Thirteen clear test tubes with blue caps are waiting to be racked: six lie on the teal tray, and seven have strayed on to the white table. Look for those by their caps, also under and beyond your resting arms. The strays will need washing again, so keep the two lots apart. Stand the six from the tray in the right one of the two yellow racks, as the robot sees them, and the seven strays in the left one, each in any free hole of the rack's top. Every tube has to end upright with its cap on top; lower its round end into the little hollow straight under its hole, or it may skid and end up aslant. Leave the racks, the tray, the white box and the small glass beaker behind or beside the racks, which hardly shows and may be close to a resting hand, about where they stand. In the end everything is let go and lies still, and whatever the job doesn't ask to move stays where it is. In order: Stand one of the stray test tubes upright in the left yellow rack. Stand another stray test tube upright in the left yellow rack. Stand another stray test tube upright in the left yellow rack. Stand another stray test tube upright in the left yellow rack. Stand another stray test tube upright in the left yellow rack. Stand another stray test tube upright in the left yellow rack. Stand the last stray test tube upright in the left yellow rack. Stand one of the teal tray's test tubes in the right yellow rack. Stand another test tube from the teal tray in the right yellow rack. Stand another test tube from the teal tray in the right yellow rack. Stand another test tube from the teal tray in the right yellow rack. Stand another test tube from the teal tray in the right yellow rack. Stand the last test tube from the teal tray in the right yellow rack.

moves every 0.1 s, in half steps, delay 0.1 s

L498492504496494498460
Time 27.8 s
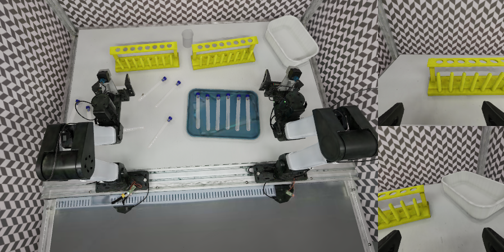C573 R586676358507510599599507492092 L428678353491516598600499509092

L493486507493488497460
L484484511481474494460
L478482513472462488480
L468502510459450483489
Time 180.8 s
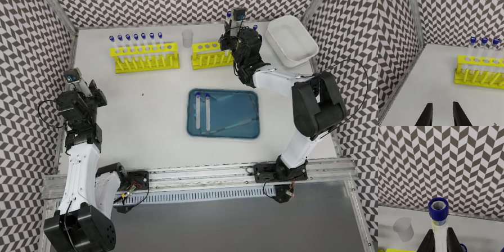C573 R535658398477514596597500523015 L412662338477534591597500525025

R500596500
R500592497
R500586497
R500584497
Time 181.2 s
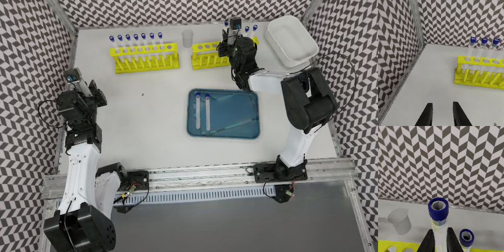C573 R534668398477515596597500523015 L412662338477534591597500525025

R498576501
R499568506500500500490
R500552503
R500540500
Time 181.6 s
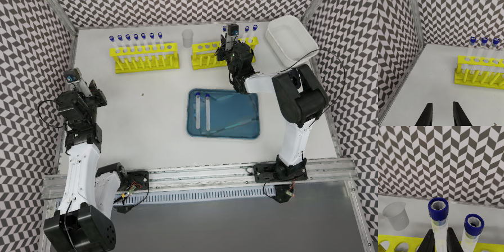C573 R534676399477515596597500523015 L412662338477534591597500525025

R500528500
R502526499
R502530499
R502532499
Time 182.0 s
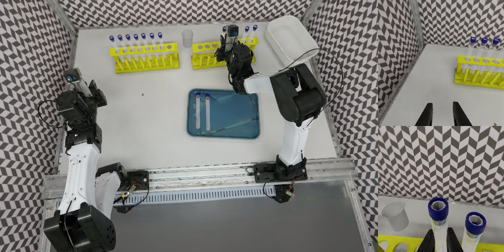C573 R534675399477513597597500523015 L412662338477534591597500525025

R500530497
R500524497
R500512497
R500506497
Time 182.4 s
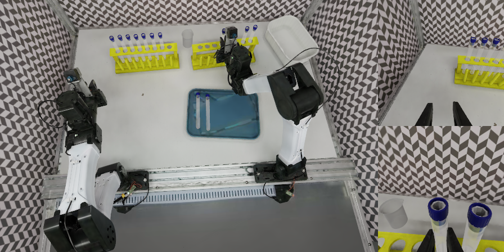C573 R534678400477514596597500523015 L412662338477534591597500525025

R500506497
R500506497
R500506497
hold
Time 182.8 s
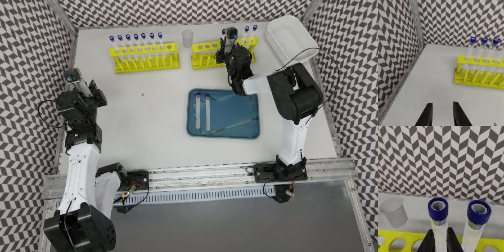C573 R534679399477514596597500523015 L412662338477534591597500525025

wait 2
R500502500500500500514
R500502500500500500511
R501480484501500502509
R503460469502500503500
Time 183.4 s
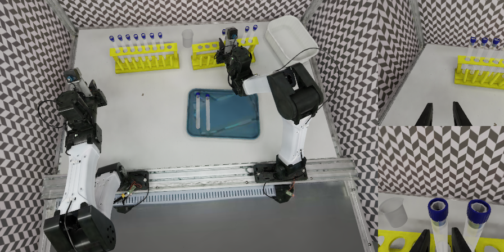C573 R534679399477514596597500523026 L412662338477534591597500525025

R505448438494502502500
R506424418491504501500
R491422411477506502500
R482446415461510500500
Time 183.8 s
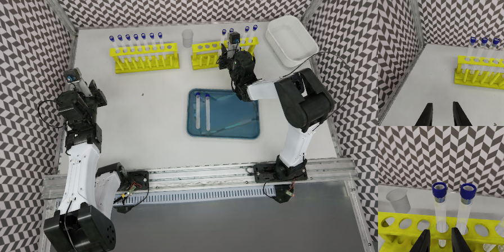C573 R535673388477519595597499524026 L412662338477534591597500525025

R481496421441514495500
R487538422427516490500
R489556418418516487500
R493562407414518485500
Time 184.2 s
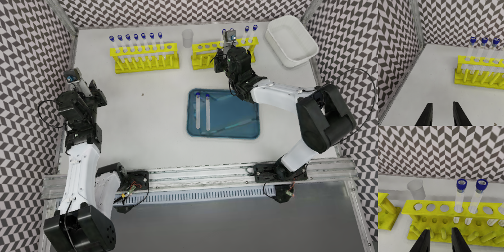C573 R528672378479544587598504522026 L412662338477534591597500525025

R496554393409518485500
R498546382408518487500
R496552369398518486500
R493568358388518486500
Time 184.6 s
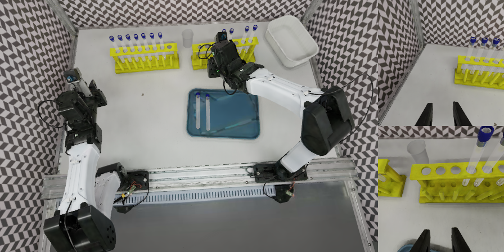C573 R523675366484574565599508515026 L412662338477534591597500525025

R495580350385516485500
R499574342385514485500
R506558352399512488500
R505544367413510490500
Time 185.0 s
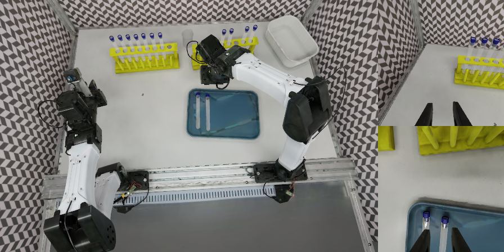C573 R519687351489597521599510506026 L412662338477534591597500525025

R510534393435508492500
R510530417453508492500
R511514443471506493500
R510502459481504494500
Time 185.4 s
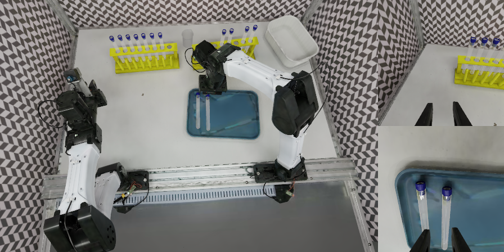C573 R518693341490599498600510501026 L412662338477534591597500525025

R511496468485502493500
R511496470487502492500
R512496472489502491500
R513496474490502492500
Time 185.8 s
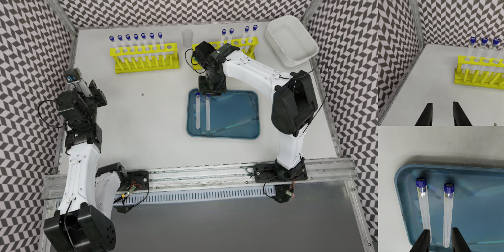C573 R518693340490599496599510501026 L412662338477534591597500525025

R511494478493502493500
R509494484494502495500
R506494491
R503494498
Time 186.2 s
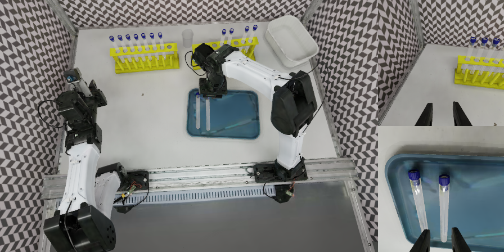C573 R520693337493599492600507500026 L412662338477534591597500525025

R500496503
R498498504
R498498504
R498498504
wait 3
